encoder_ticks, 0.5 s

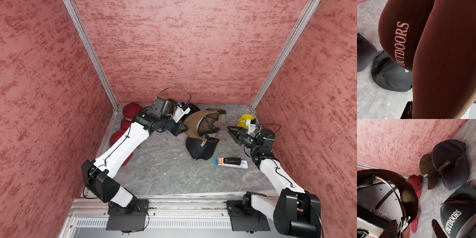R joints -9 66 32 20 -50 61, 344 -230 241, 74 65 -17, 10 -36 -93, 35. L joints -31 88 91 -49 31 3, 298 19 310, 23 -75 -62, -79 -52 33, 6. Camera -117 60 890, 63 -1 -77, 1 -100 1
1946,2795,2416,2270,1484,2738,35,1700,3049,3082,1496,2402,2082,6

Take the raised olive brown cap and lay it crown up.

2005,2875,2616,1766,1507,2478,43,1627,2913,2931,1484,2067,2189,0
